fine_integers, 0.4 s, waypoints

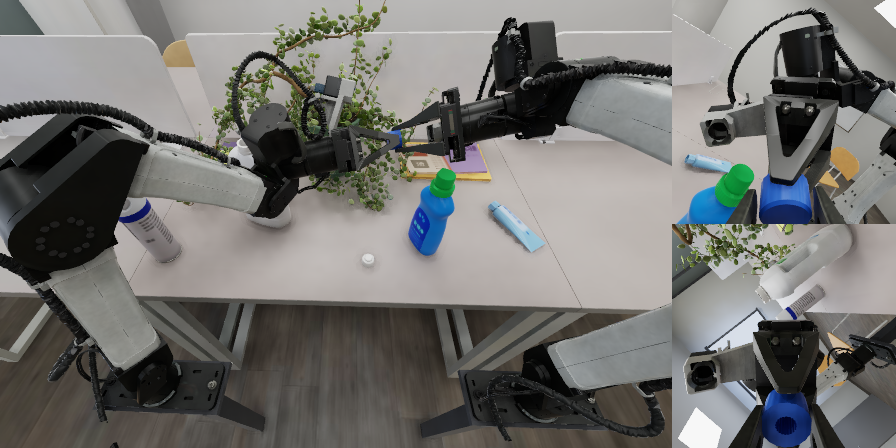R 312 -87 292, 11 94 -34, -59 -21 -78, 30. L 310 -69 287, 9 -98 19, -81 4 59, 36. Camera -86 2 548, 64 3 -77, 3 -100 -1
31163,-8734,29156,-18093,6656,3202,2986,30999,-6937,28738,13049,-5819,8467,3621

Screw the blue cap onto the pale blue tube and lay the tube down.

31205,-8748,29120,-18118,6695,3179,2261,31070,-6947,28703,13073,-5779,8482,1948
